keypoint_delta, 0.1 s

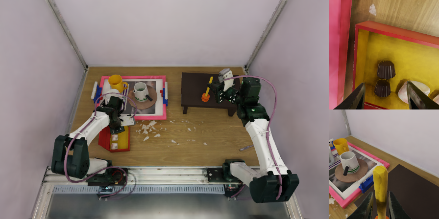R 209 627 503, -59 30 75, 78 0 62, 10. L -251 894 415, -4 98 19, 30 19 -93, 36. Camera 950, 0 86 51, 100 0 0

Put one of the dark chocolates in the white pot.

R500500500508500506493500494 L501523507499502495492500502
